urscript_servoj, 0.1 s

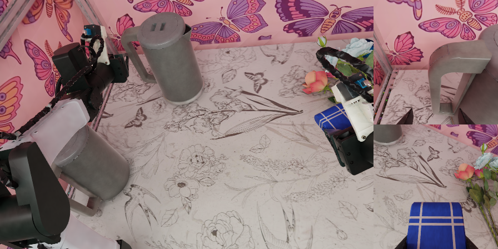R joints 36 61 54 -31 9 0, 284 -129 225, 72 33 -61, 48 -87 9, 52. L joints 14 97 67 8 14 5, 508 391 220, 93 -2 -36, -2 -100 1, 45. Camera -2 4 700, 50 27 -82, 14 -96 -23
servoj([0.6369, 1.0579, 0.9396, -0.5438, 0.1606, 0.0058]) # right
rq_move(112) # right
servoj([0.2458, 1.6866, 1.1649, 0.1472, 0.2465, 0.0934]) # left
rq_move(130) # left

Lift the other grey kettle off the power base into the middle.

rq_move(226) # right
servoj([0.2375, 1.7865, 1.2067, 0.2082, 0.2454, 0.0934]) # left
rq_move(134) # left
